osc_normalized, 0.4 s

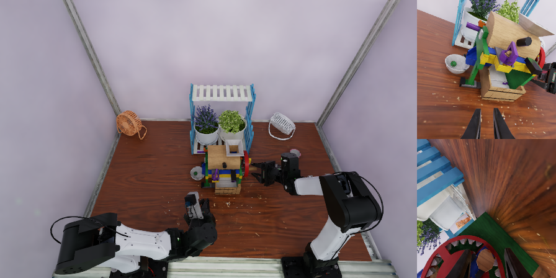R 383 -151 55, 56 66 -51, -67 -1 -74, 40. L 202 72 119, 94 -22 -27, -11 -92 38, 15. Camera -115 58 882, 64 0 -77, 0 -100 0

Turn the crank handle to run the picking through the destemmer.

[-0.173, -0.200, 0.262, 0.001, -0.008, 0.000, 0.11, 0.000, 0.000, 0.000, 0.000, 0.000, 0.000, 0.68]
